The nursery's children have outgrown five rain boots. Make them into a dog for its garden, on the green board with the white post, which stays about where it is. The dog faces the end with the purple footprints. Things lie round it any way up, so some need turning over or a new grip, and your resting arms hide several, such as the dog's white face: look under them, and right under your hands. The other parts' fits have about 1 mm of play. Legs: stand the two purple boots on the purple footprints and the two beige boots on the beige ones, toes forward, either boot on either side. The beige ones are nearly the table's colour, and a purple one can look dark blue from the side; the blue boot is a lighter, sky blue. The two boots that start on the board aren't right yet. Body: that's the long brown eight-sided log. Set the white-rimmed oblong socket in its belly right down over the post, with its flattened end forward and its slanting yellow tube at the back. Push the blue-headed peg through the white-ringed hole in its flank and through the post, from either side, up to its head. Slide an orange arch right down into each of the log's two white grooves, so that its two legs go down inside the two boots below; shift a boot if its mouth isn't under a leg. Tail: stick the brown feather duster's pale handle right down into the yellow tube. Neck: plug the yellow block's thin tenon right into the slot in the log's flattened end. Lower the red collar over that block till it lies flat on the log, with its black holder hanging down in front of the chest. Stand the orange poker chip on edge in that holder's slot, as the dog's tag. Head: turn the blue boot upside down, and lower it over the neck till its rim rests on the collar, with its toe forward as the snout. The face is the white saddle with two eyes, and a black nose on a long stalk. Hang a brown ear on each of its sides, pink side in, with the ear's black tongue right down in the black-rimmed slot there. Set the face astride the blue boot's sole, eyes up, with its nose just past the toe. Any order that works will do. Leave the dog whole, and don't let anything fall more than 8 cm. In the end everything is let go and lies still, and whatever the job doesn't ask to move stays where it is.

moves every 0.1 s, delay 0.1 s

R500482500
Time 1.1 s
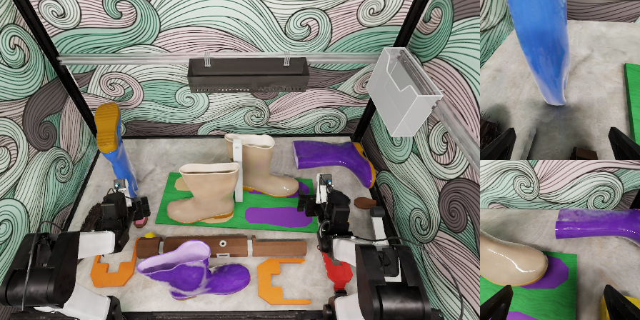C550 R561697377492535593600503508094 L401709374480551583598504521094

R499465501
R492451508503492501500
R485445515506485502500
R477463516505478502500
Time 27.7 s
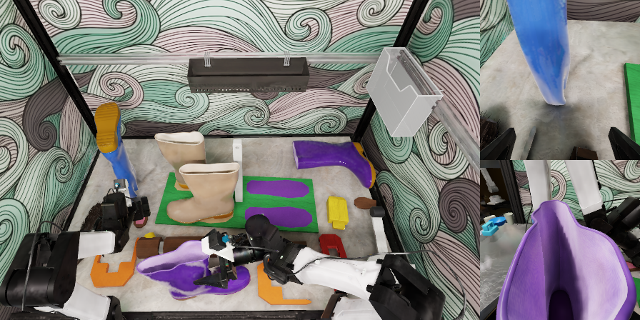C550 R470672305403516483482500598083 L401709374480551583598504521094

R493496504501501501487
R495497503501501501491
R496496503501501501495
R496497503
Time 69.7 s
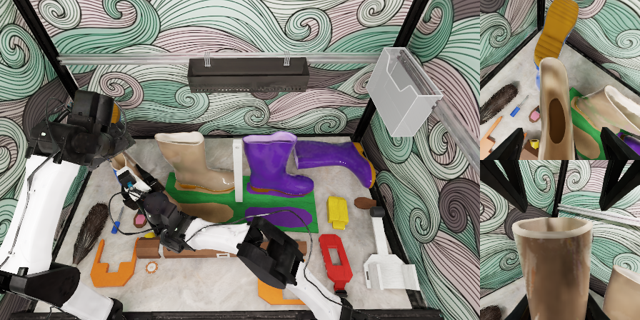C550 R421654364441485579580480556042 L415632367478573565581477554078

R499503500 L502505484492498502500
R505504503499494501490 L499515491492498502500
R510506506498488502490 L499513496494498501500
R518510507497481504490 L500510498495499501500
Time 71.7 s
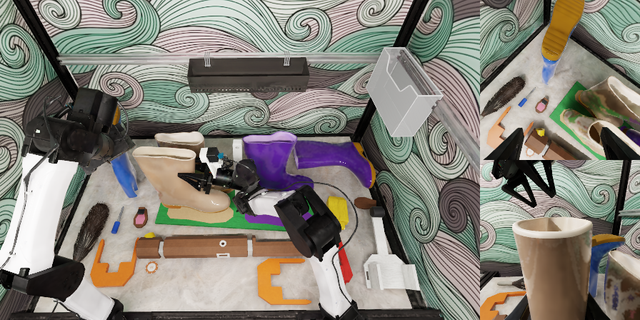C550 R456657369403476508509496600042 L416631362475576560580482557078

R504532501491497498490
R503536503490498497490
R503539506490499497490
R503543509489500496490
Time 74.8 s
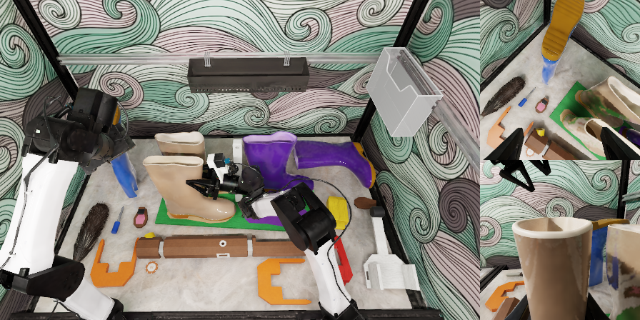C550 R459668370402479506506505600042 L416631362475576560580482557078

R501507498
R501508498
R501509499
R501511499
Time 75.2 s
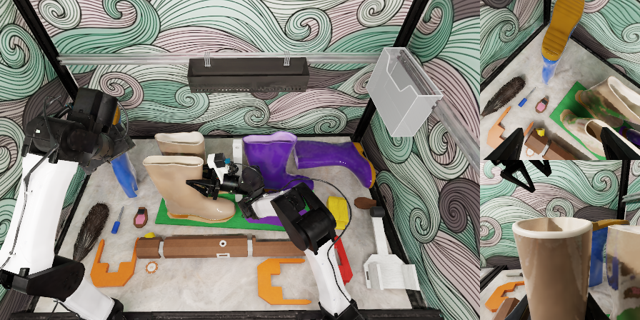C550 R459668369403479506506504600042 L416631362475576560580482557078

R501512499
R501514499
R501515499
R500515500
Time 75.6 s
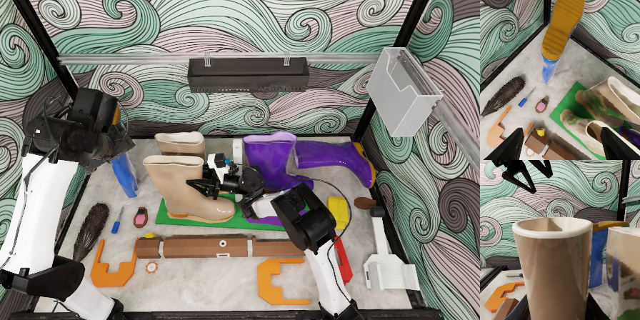C550 R459668369403478506505503600042 L416631362475576560580482557078

R500515500
R500514500
R500513500
R500513500
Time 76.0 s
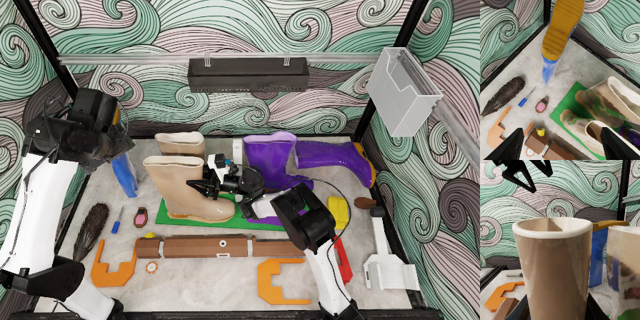C550 R459668369403478506505504600042 L416631362475576560580482557078

R500512500
R501507499
R501501498
hold
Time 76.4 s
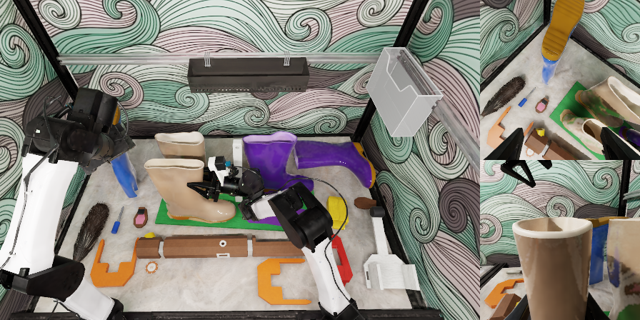C550 R459671369402479506505504600042 L416631362475576560580482557078

hold
hold
hold
R500502500499500500528
R499503500499500499528
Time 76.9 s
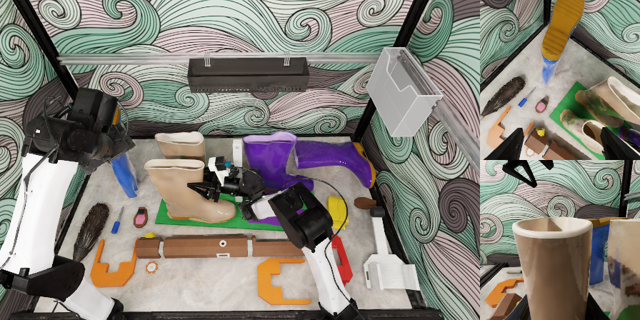C550 R459671369403478505504503600043 L416631362475576560580482557078

R499503500499500499525
R498509503496500497500
R497512504494500496500
R497514505493500495500
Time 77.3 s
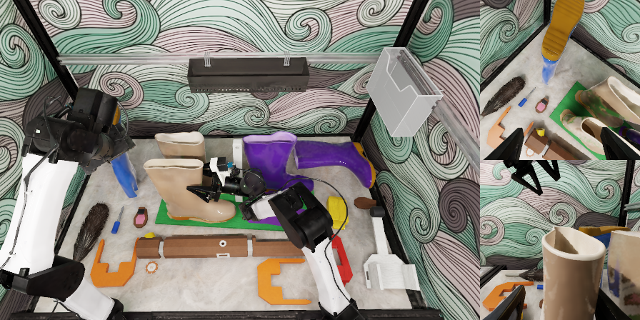C550 R460668368403474504504498600068 L416631362475576560580482557078

R496515505492500495500
R496515505492500495500
R497514505493500495500
R497512504494500496500
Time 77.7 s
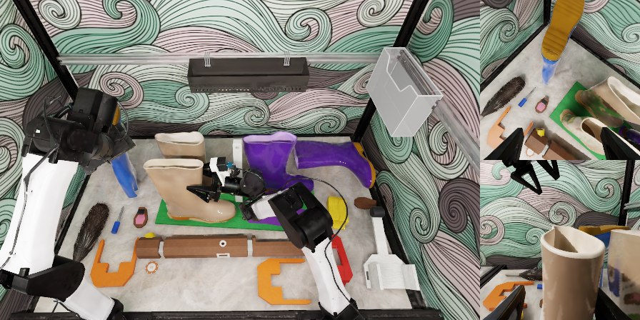C550 R460669368403475504504499600068 L416631362475576560580482557078

R498510503495500497500
R499506502497500498500
R499504501
R499502500
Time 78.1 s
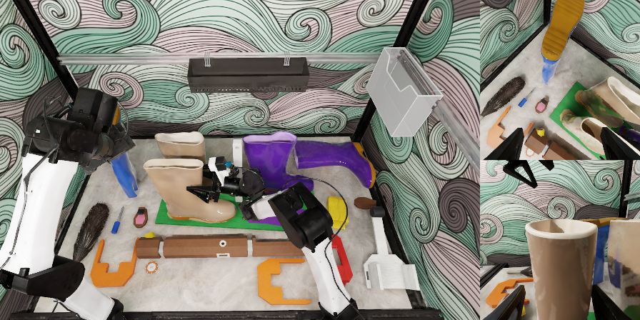C550 R459671369403478505504504600068 L416631362475576560580482557078

hold
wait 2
R503488500
R505476500
R507465500
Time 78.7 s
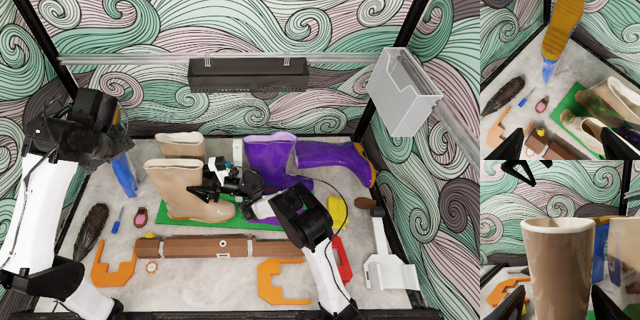C550 R459672369402479505504505600068 L416631362475576560580482557078

R510453499
R513474493504504500500
R514502489504508498500
R512520489503508497500
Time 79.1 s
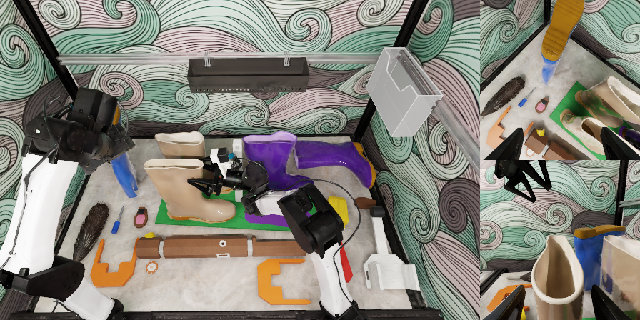C550 R462663369403479508507504600068 L416631362475576560580482557078

R514528486504508496500
R517522482508508497500
R523519478510508497500
R526511477512508498500
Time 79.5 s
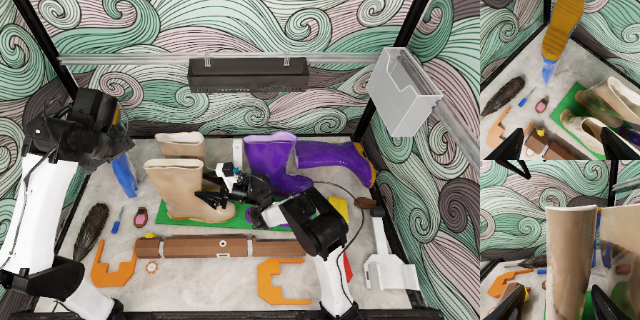C550 R467676365402487516515507599068 L416631362475576560580482557078

R529503478515508498505
R532501480516508498505
R537501486518508497500
R540502490518508496500
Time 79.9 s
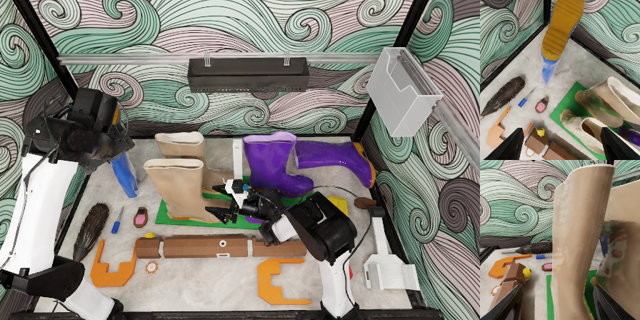C550 R476683358403491522522500597072 L416631362475576560580482557078

R532499493516506497500
R532497494516504496500
R534496495517503494500
R541499496518504492500
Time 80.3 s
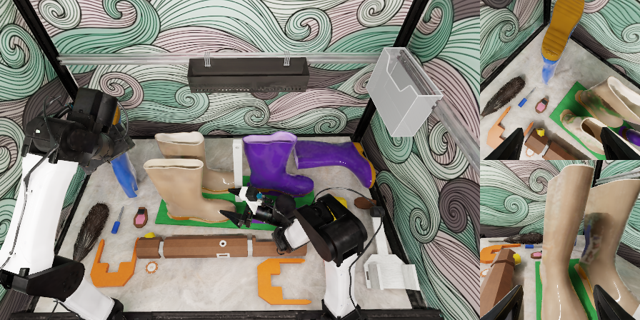C550 R488686359405494531532490594072 L416631362475576560580482557078

R529498495515502494500
R526501497513502492506
R528502501512502491506
R536503505513504489500
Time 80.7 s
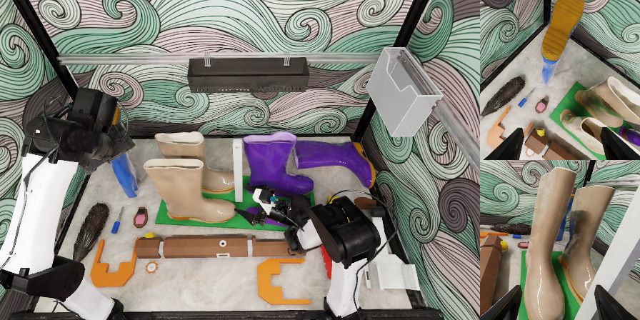C550 R499686361407496538538477590076 L416631362475576560580482557078

R527503503510503491500
R524506502508502490500
R526507503508503489500
R532506506509504488500
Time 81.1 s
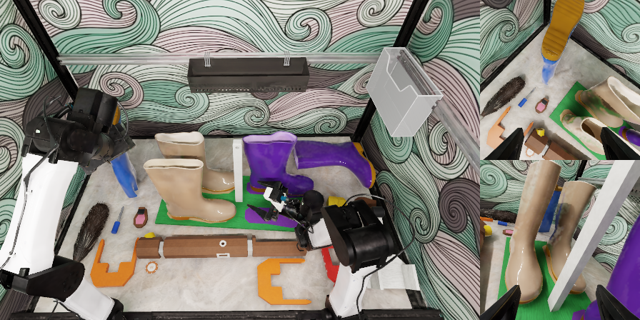C550 R510686366411500545542465584078 L416631362475576560580482557078

R538506509511506486500
R536507507511505484500
R530506505510503485500
R529504508510503485505
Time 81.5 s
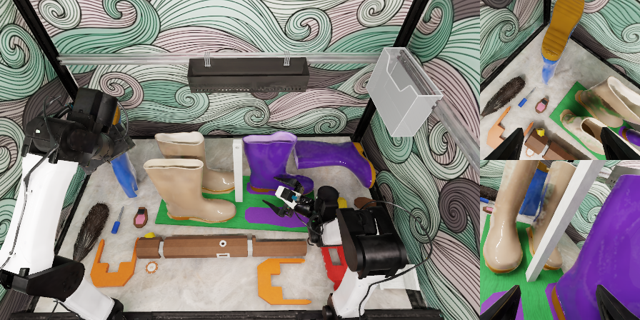C550 R523688371417507555546453575078 L416631362475576560580482557078

R530502513510503485505
R528501513509503486500
R528499515509504485500
R528498517509504484500
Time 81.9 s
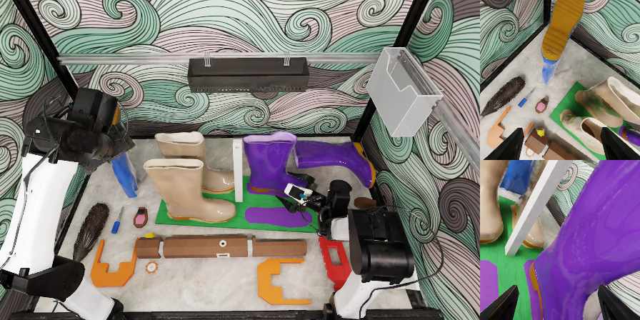C550 R534689377423513563544440567082 L416631362475576560580482557078

R527497517509505485500
R530496520509505484500
R531496521509506483500
R529496520508505484500
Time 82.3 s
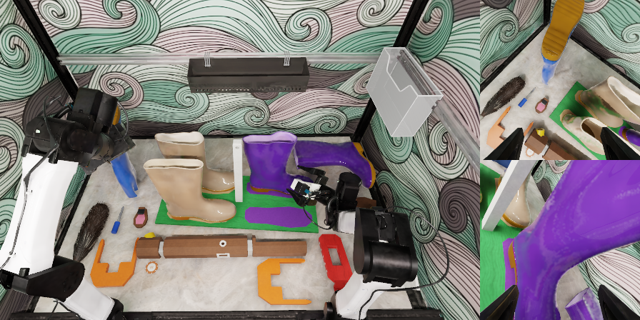C550 R544688384430518569539429558082 L416631362475576560580482557078

R530498520507505484505
R531502521506505484505
R530504521506505485500
R531510522505506484500
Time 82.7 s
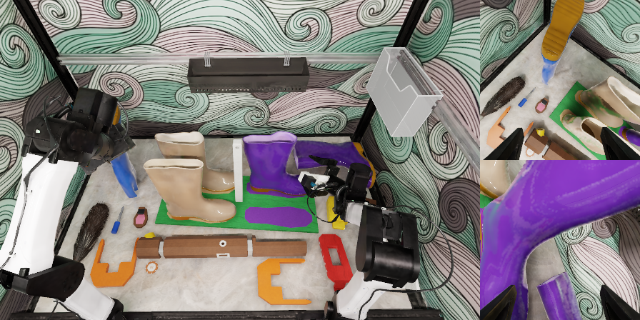C550 R555685391439522576532418548086 L416631362475576560580482557078

R532515523504507483500
R529514522504506484500
R529518523504506483500
R528523523504506482500
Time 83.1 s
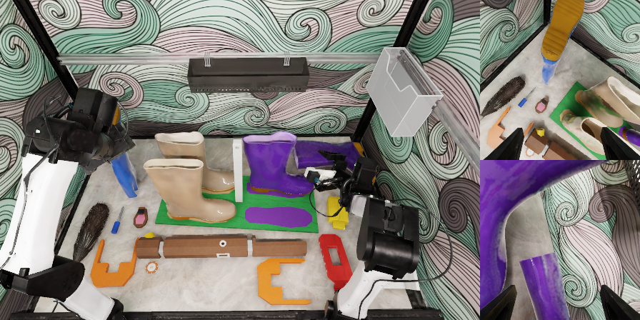C550 R565688399450526582523412542086 L416631362475576560580482557078

R526524522504506483500
R525527522504506483505
R523523521505505483505
R522519521506505484500
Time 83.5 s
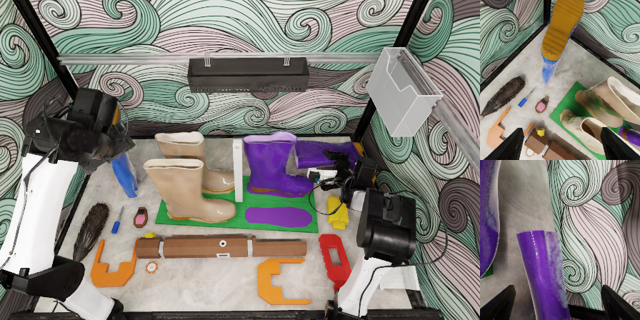C550 R573697405460533586512409540089 L416631362475576560580482557078

R518513518507504486500
R516509516507503488500
R513507514506502489500
R511505512506501491500
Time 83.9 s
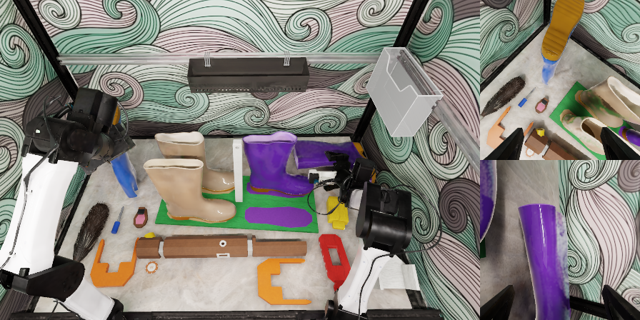C550 R578703410469535588503407538091 L416631362475576560580482557078

R509503510505501492500
R507503509505501493500
R507503509504500494500
R506504509504500494500
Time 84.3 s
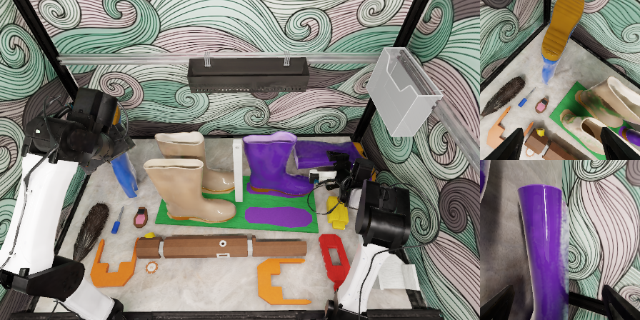C550 R580705412473535590498407536091 L416631362475576560580482557078

R506505508504500494500
R504503506504500495500
R502501505503499497500
R501498504503499498500
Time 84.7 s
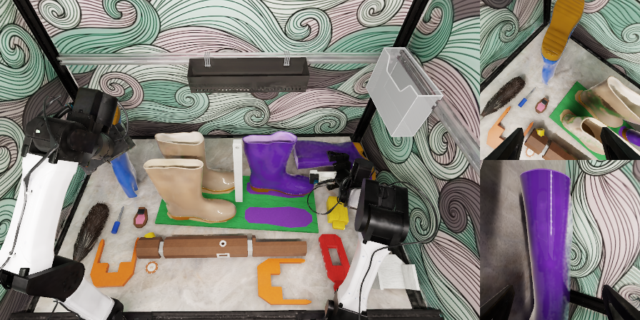C550 R582707414476535591495406535091 L416631362475576560580482557078

R501498504503498498500
R500499503503498498500
R500499503503498498500
R499500502
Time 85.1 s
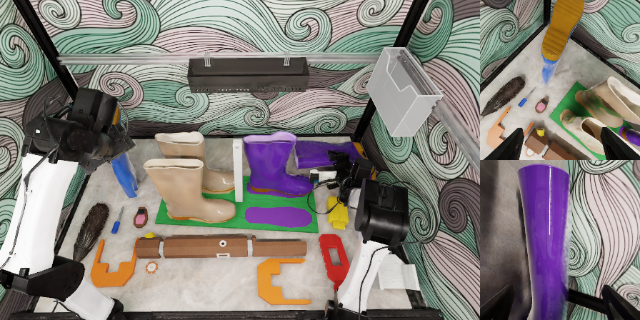C550 R582707414476534591494406534091 L416631362475576560580482557078

hold
R499498500
R498498500
hold
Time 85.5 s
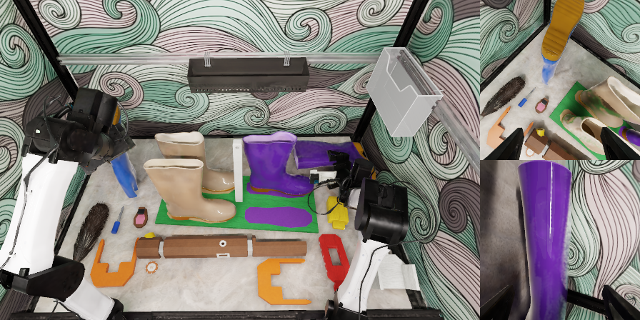C550 R582707415476533591492406532091 L416631362475576560580482557078

hold
hold
hold
hold
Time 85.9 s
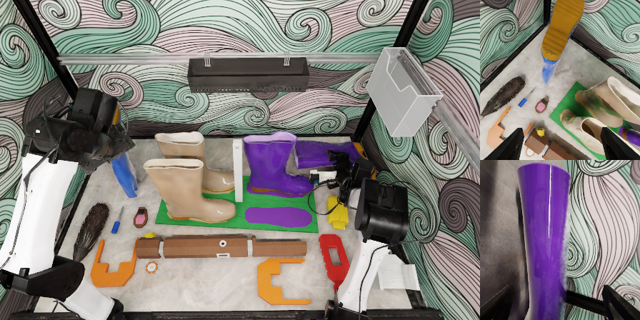C550 R582706415475533591492405532091 L416631362475576560580482557078

hold
R497504512
R494507525500501501500
R493510530
R491513526
R490512520498501502500
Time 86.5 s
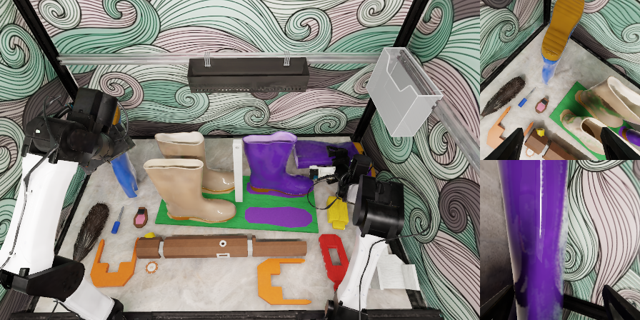C550 R582707422475531592491405529091 L416631362475576560580482557078

R493510518498502502500
R495507512498502502500
R495506508498503502500
R495505505498502502500
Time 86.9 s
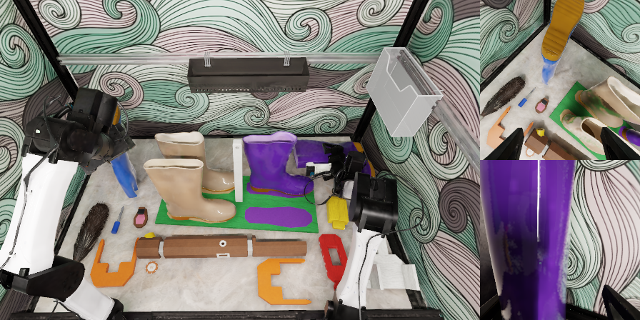C550 R581710427475530592491405529091 L416631362475576560580482557078

R495505505498502502500
R496505504498502502500
R496504502498502501500
R496504501498502501460
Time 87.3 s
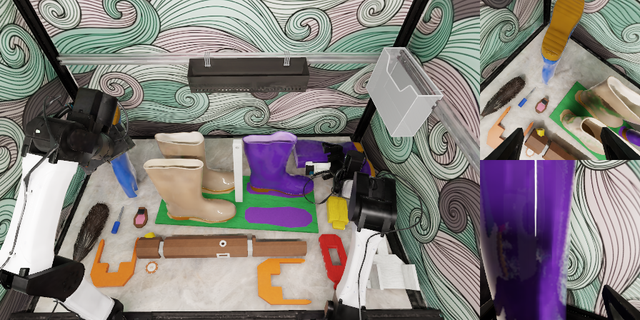C550 R581710428475530592492405529091 L416631362475576560580482557078

R496504501498502501460
R495501502499501501475
R495498502500500501492
R496498502500500501492
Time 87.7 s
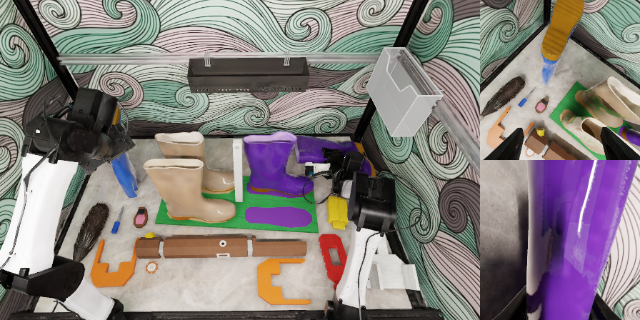C550 R581712428476532592492405531055 L416631362475576560580482557078

R496497501500500501493
R496498501500500501460
R497498500
R497498500
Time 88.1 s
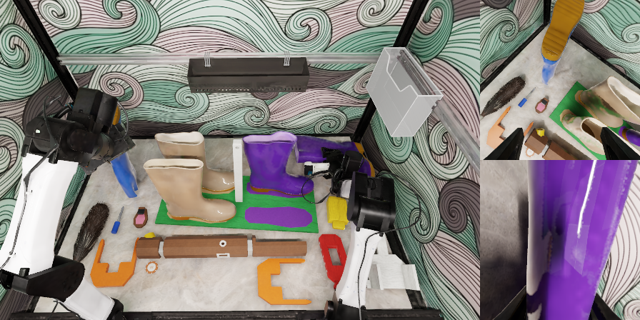C550 R580712428477532592493405531055 L416631362475576560580482557078

R497498500
R497498500
R498485500
R498473499
R498461499
R498450499
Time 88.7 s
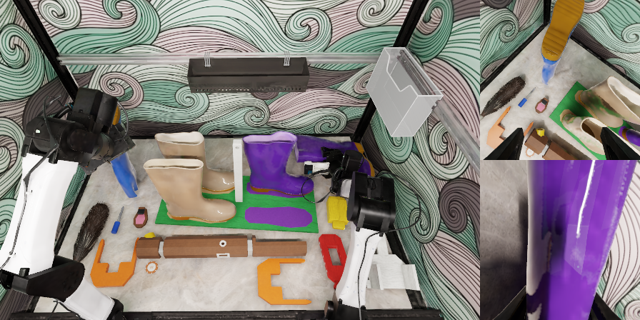C550 R580711428477534591494406533055 L416631362475576560580482557078

R500453500503499499490
R504457502506499497490
R507461504509499495490
R508461505510499494490
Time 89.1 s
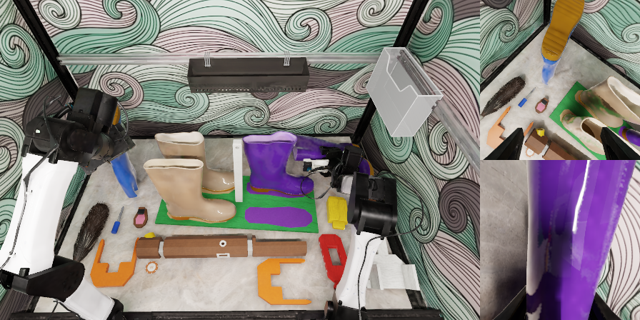C550 R578709427475539589498408540055 L416631362475576560580482557078

R508461505510500494490
R508462505510500494490
R508463505510500495490
R508465507511500494490
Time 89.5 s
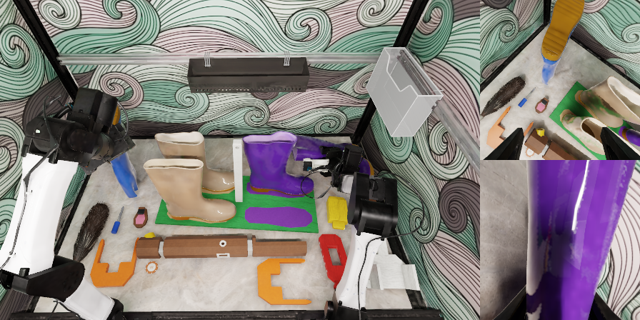C550 R577707426474540588499409541055 L416631362475576560580482557078

R508469507510500494490
R506476507509500494490
R506485505507500495490
R505493503504501497490
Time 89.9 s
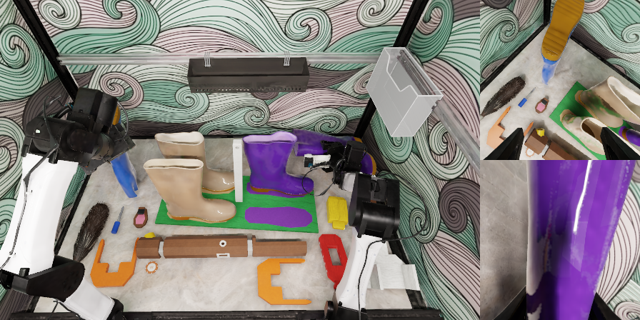C550 R577700428474535590495406535055 L416631362475576560580482557078

R504498502
R503500501
R502500501
R502501501
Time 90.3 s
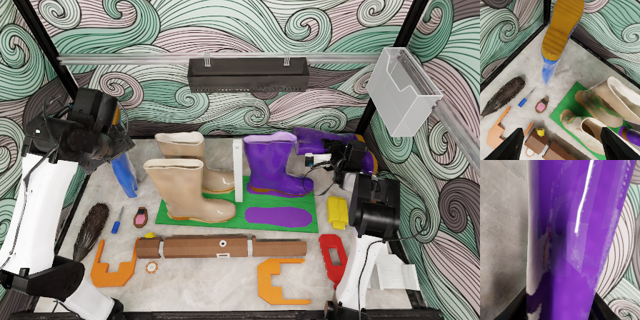C550 R578699428475533591494406532055 L416631362475576560580482557078

R502501501
R502501500
hold
hold
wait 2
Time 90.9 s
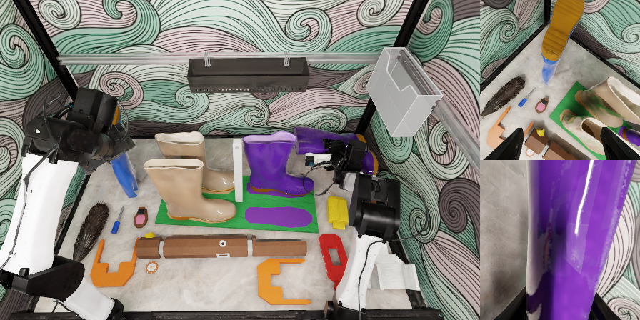C550 R579699428475533591494406532055 L416631362475576560580482557078

hold
R498496501501499506490
R496490501502499511490
R494483502503499518490
R492478502504498523490
R489473502505497527490
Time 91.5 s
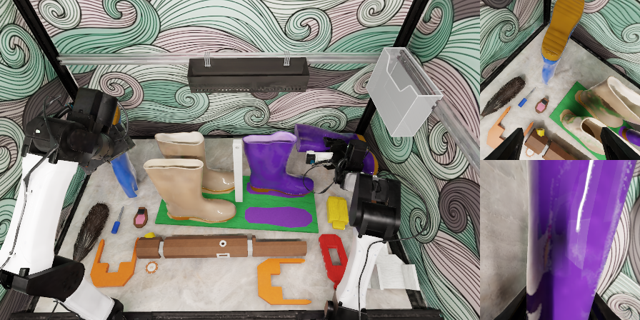C550 R579697429474529592502405531055 L416631362475576560580482557078

R488470502505496529490
R488469501505495529490
R489469501505495530490
R490470501504495530490
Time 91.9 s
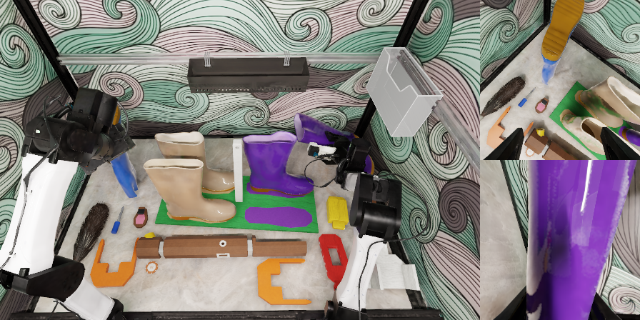C550 R577689430468517593525407526055 L416631362475576560580482557078

R491471501504495530490
R492475501503495530490
R493479500502495530490
R495484500501494531490
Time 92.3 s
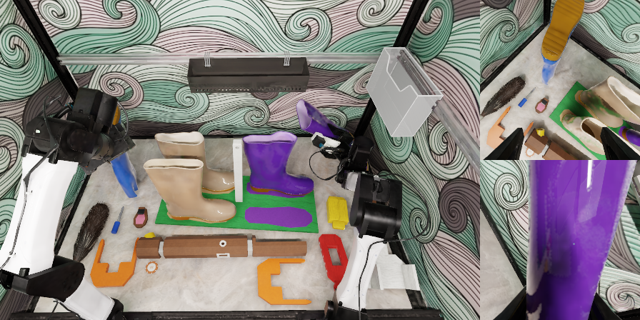C550 R576679430464503593548415521055 L416631362475576560580482557078

R496489500500494531490
R497495501499494531490
R498502502497494531490
R499511503495494532490
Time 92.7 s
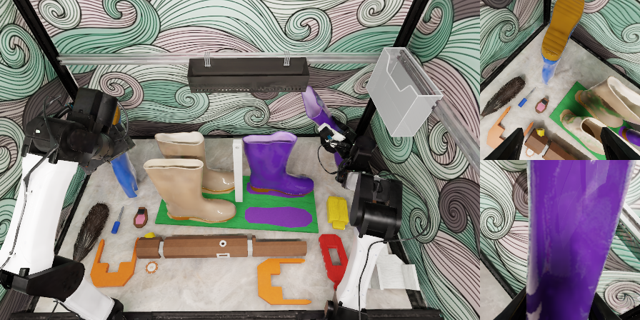C550 R575669430463488592568429518055 L416631362475576560580482557078

R500515503494493532490
R500519503494494533490
R501520504494494533490
R502524504494495533490
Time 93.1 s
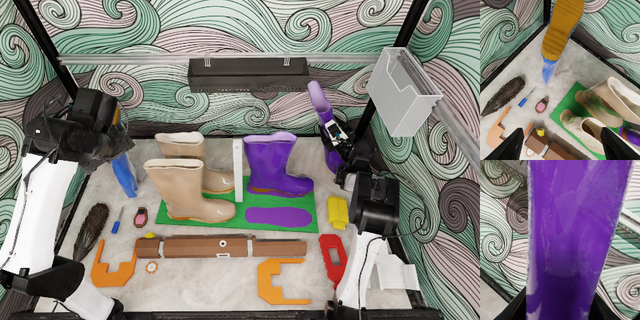C550 R575667430462478590582447522055 L416631362475576560580482557078

R503527504494495533490
R503531504493497527490
R504531504493498520490
R502530504493499515490
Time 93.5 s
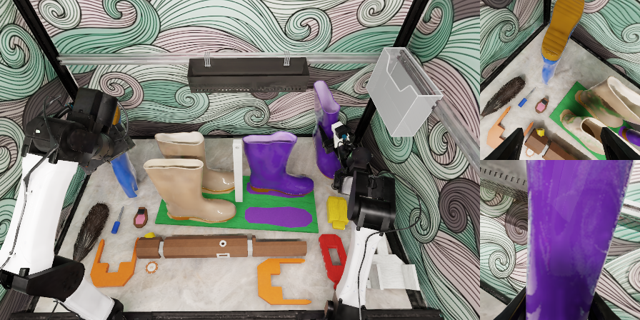C550 R576669429464471589591466526055 L416631362475576560580482557078

R502531504494499513490
R502534505493500512490
R502538506492500512490
R502536507491500511490
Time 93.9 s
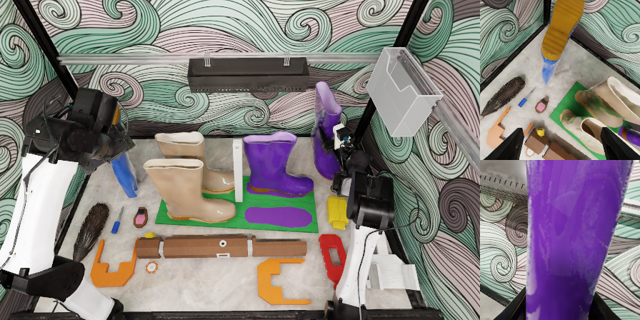C550 R577670429465468588592470526055 L416631362475576560580482557078

R501532506492500510490
R501529506492500509490
R501527506492500509490
R501528506492500509490
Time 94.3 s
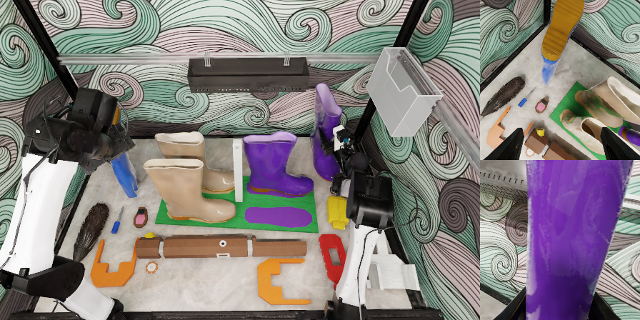C550 R577672429465467588592471526055 L416631362475576560580481557078

R501529507491500509490
R500527506492500508490
R499519504494499506490
R498509502496499504490
